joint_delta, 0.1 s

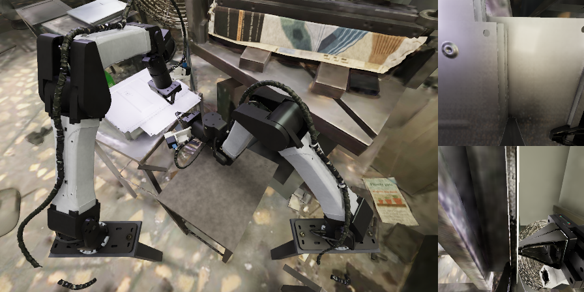R joints 48 146 69 76 0 -90, 397 134 50, 67 75 -1, 0 1 100, 2. L joints -17 133 116 -68 4 24, 450 162 65, 7 -9 -99, -65 -76 3, 0. Camera -84 -2 561, 56 -1 -83, -1 -100 1

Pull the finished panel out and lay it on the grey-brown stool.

R500500500500500500498 L526539532498492527501
